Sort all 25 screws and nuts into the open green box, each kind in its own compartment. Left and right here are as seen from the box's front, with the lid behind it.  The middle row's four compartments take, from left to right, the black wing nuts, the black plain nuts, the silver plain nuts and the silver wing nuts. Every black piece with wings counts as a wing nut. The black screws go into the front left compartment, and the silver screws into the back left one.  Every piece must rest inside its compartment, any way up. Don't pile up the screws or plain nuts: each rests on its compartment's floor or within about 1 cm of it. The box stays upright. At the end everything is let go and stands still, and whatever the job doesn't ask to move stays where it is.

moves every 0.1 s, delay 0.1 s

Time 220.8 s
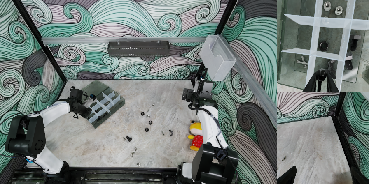C549 R580654382516563576598500479092 L413697376513592538582512444018

L498509507503500498490
L499505509504500498490
L499501510505499498490
L499500510505499498490
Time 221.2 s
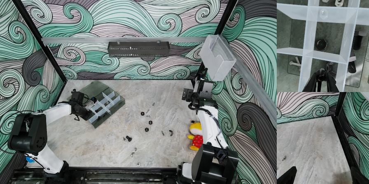C549 R580654382516563576598500479092 L413703376513592537582511444018

L499500510505499498490
L499501509505500498490
L499500509504500498490
L498497509504500498490
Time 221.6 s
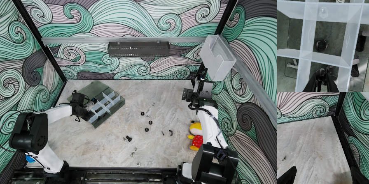C549 R580654382516563576598500479092 L413706376513592537582512444018

L498494509504499498490
L498492509504499498490
L499492508504499498490
L499493507504499498490
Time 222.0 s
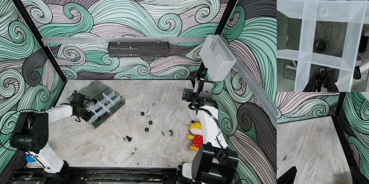C549 R580654382516563576598500479092 L413706376513592538582512444018

L499493507504500498490
L498493507503500498490
L499492507503500498490
L499491508503499498490
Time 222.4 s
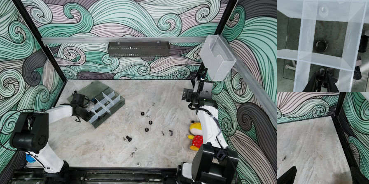C549 R580654382516563576598500479092 L413706376513592538582512444018

L499491508503499498490
L499491508503499498490
L499491508503500498490
L499491508503500498490
L499491508503500498490
L499491508503499498490
L499491508503500498490
L499491508503500498490
L500491508503500498490
L500491508503500499490
L500491508503500499490
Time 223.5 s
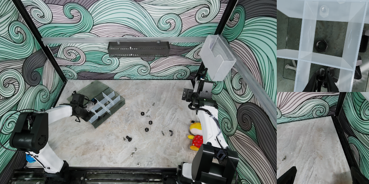C549 R580654382516563576598500479092 L413706376513592538582511444018

L499492508503499499490
L499492508503499499490
L499492508503500499490
L499492508503500499490
L500492508504500499490
L499492508503499499514
L499492508503499499508
L499492507503500499506
L500492507503500499500
L500492507503500499500
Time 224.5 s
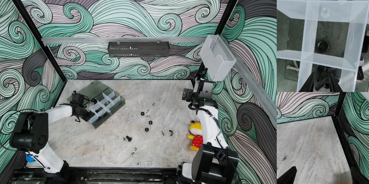C549 R580654382516563576598500479092 L413706376513591538582512444026

L500492507503500499500
L500492507503500499500
L500479506503500499500
L500465506503499499500
L502443505503499499500
L504424503504499499500
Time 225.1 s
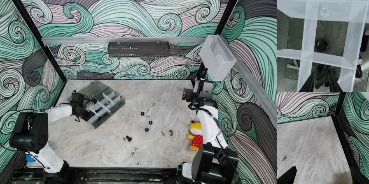C549 R580654382516563576598500479092 L413703376513592537582511444026

L513436491503499498500
L523460475
L530486462496498499500
L522497468495497500500
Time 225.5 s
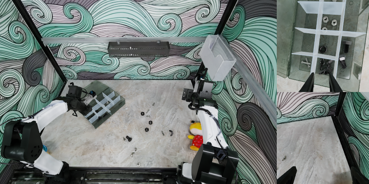C549 R580654382516563576598500479092 L418687375515590542581513443026

L518498471496495500500
L519495473498494500500
L524494469499495499500
L521492475500496499500
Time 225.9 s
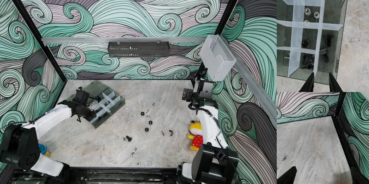C549 R580654382516563576598500479092 L428689364515592535581509442026

L519493477501494499500
L520494476500493499500
L525496470500494499500
L519494477500494499500
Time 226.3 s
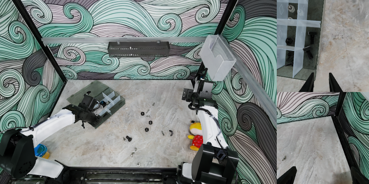C549 R580654382516563576598500479092 L438690355516593533581507441026

L517494478501493499500
L519494477501493499500
L523496471500493499500
L518495477500494499500
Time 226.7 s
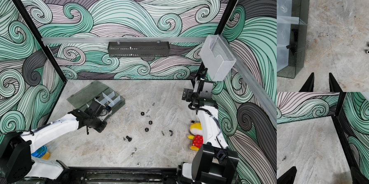C549 R580654382516563576598500479092 L445691348516593532581506442026

L517495478500493499500
L518496477500492499500
L523497472500493500500
L518497478500494500500
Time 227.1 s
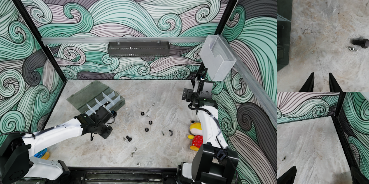C549 R580654382516563576598500479092 L453691339516594531582505442026

L516498480500493500500
L519498480500492500500
L525497476500492500500
L522495482501493499500
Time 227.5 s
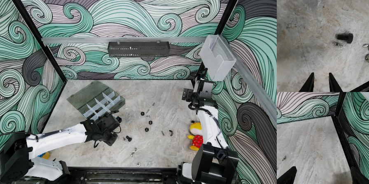C549 R580654382516563576598500479092 L461693330515595528582504443026

L522492484501492498500
L523492483501492498500
L528493479501493498500
L523494482501494499500
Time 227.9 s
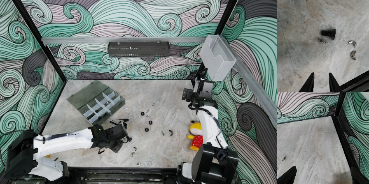C549 R580654382516563576598500479092 L469694321515595527583503444026

L522494483501493499500
L524495483501493499500
L527495480501493499500
L523495482501495498500
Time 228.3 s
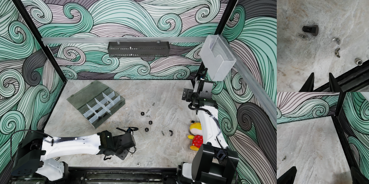C549 R580654382516563576598500479092 L477695313515596525584501445026

L515501493501494499500
L509506502502494499500
L509509506502495499500
L510508507503496498500
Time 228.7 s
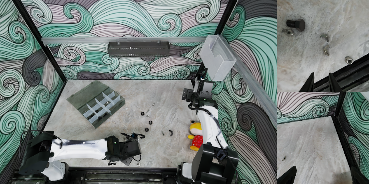C549 R580654382516563576598500479092 L482698308513596523585501447026

L510505507503497497500
L508504506503497498500
L506504505503497498500
L505504505503497499500
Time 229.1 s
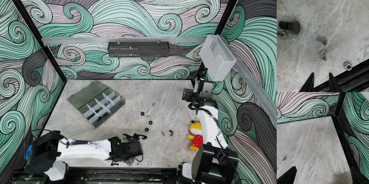C549 R580654382516563576598500479092 L485701309514596524585500448026

L505505505503498499500
L503505504503498500500
L502503504503498500500
L500500504503498500500
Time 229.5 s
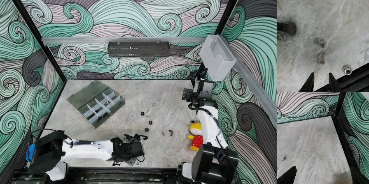C549 R580654382516563576598500479092 L486704309515596524586499448026

L500498504503498500500
L499498504503498500500
L498498504503498500500
L498498504503498500500
L498498503503498500500
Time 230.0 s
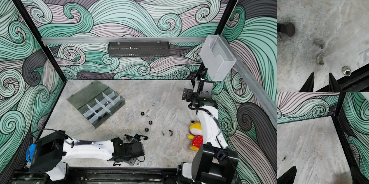C549 R580654382516563576598500479092 L487704309515596524586499448026

L498498504503498500500
L498497504503498500500
L498497504503498501500
L498497504503498501500
L498497503502498501500
L498497503
L498497503
L498497503
L498497503
L498497503
L499497503
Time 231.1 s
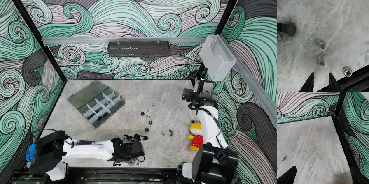C549 R580654382516563576598500479092 L486704309515596525586500449026

L500497502
L502497501
L502497501
L503497501
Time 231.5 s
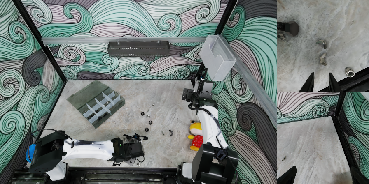C549 R580654382516563576598500479092 L485704310514596526587501450026

L503497501
L503497501
L503497501
L504504503
L505510505
L505515506
L505515506501500498500
L504513506
L502512506
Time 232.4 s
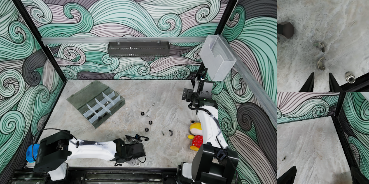C549 R580654382516563576598500479092 L487708310514596526587501450026

L500513506
L499514506500499500500
L498514506
L497512505
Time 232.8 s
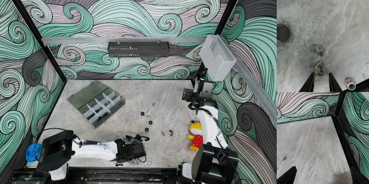C549 R580654382516563576598500479092 L488710311515595526587500451026

L497509504
L496506503
L496505503
L496506503
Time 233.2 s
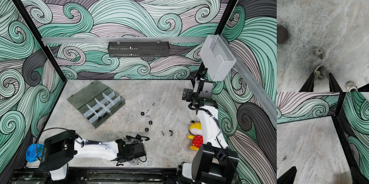C549 R580654382516563576598500479092 L489711312515595526587500451025

L496505503
L495506502
L495505502
L495505502
L495505502
L495505502
L495505502
L496504502
L499502502
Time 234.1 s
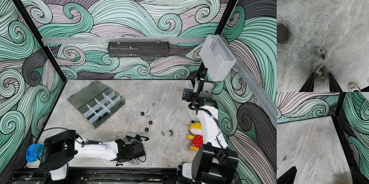C549 R580654382516563576598500479092 L488712312514595526587500451025

hold
hold
hold
hold
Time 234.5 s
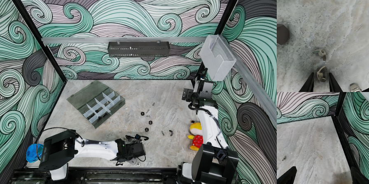C549 R580654382516563576598500479092 L488712312515595526587500451025

L499501500500500500475
L500501500500500500475
L499501500500500501491
L498501499500500501491
